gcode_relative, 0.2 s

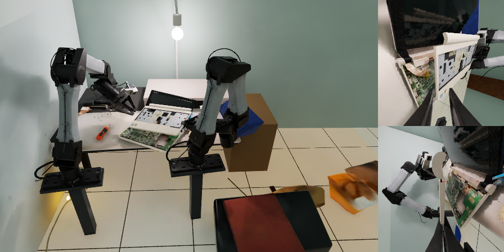R 146 -205 98, 49 86 -15, 7 -21 -97, 3. L 289 4 93, -37 -71 -60, -46 -42 78, 30. Camera -758 -60 725, 81 -15 -57, -18 -98 0

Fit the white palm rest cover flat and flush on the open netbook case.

T1 G91 G1 X0.0 Y0.0 Z0.0 A0.0 B0.0 C0.0 S0.0
T2 G91 G1 X-2.8 Y-10.2 Z-7.7 A-0.2 B-0.2 C0.0 S29.7
